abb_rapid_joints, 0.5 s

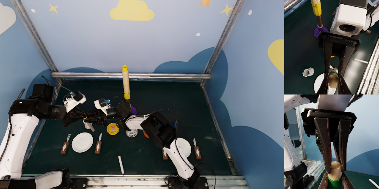R joints 49 133 85 76 -61 25, 248 201 251, -37 90 23, 92 38 -1, 21. L joints 4 70 78 -74 40 51, 248 207 281, 33 -63 -70, -85 -53 7, 18. Camera -125 -53 885, 64 -2 -77, -1 -100 2
T_ROB_R: MoveAbsJ [48.8,132.9,84.6,76.1,-60.9,24.7], vmax, fine, tool0;
T_ROB_R: g_MoveTo 21.4;
T_ROB_L: MoveAbsJ [4.1,69.8,77.6,-74.3,40.5,50.7], vmax, fine, tool0;
T_ROB_L: g_MoveTo 18.1;

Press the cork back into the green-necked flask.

T_ROB_R: MoveAbsJ [48.8,133.1,85.1,76.6,-61.1,24.9], vmax, fine, tool0;
T_ROB_R: g_MoveTo 11.2;
T_ROB_L: MoveAbsJ [4.0,69.3,77.4,-74.0,40.2,50.0], vmax, fine, tool0;
T_ROB_L: g_MoveTo 41.5;
